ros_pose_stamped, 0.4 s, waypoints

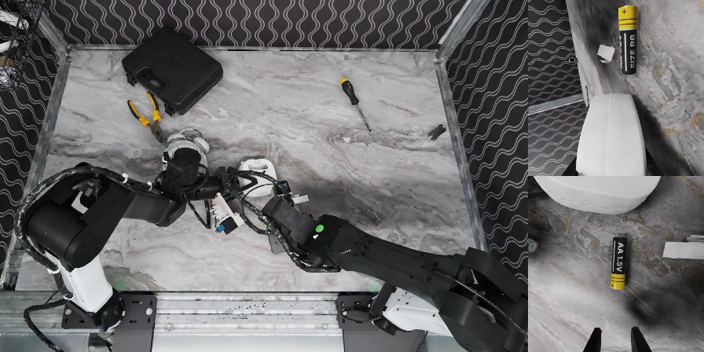R 180 -78 46, 31 24 -92, 29 -95 -15, 25. L 295 0 45, 22 -89 -40, -5 40 -92, 39. Camera 0 -28 852, 37 -1 -93, 0 -100 1
right_pose: {position: {x: 0.1803, y: -0.0775, z: 0.0464}, orientation: {x: -0.971, y: -0.130, z: -0.173, w: 0.098}}
right_gripper: {position: 0.0251}
left_pose: {position: {x: 0.2945, y: 0.0004, z: 0.0451}, orientation: {x: -0.079, y: 0.833, z: -0.542, w: 0.080}}
left_gripper: {position: 0.0387}

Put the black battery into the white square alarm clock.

right_pose: {position: {x: 0.1906, y: -0.0764, z: 0.0465}, orientation: {x: -0.969, y: -0.116, z: -0.197, w: 0.089}}
right_gripper: {position: 0.0257}
left_pose: {position: {x: 0.2966, y: 0.0013, z: 0.0443}, orientation: {x: -0.091, y: 0.836, z: -0.534, w: 0.084}}
left_gripper: {position: 0.0000}
